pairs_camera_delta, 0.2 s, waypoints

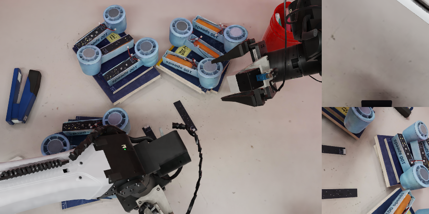R 123 -55 607, -83 18 53, -30 -95 -14, 73. L -26 177 655, 14 41 90, -82 56 -12, 18. Camera 711, 1 -44 -90

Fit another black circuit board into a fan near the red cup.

R: position x=-20 y=-18 z=-9 rotation rx=+9.9 ry=-5.8 rz=+0.8 grip=+1 | L: position x=+2 y=-21 z=-20 rotation rx=-0.2 ry=+11.9 rz=-0.8 grip=-18
